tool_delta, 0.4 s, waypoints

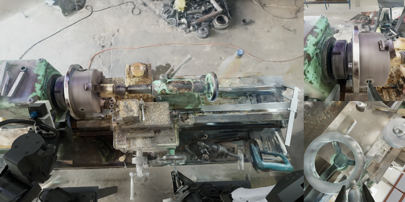R 85 760 18, -49 28 82, -59 -80 -8, 20. L -287 540 188, -4 38 92, 100 1 4, 35. Camera 1766, -1 92 39, 100 1 0

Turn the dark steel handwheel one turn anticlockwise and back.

R496493499521505478524 L500500500500500500501
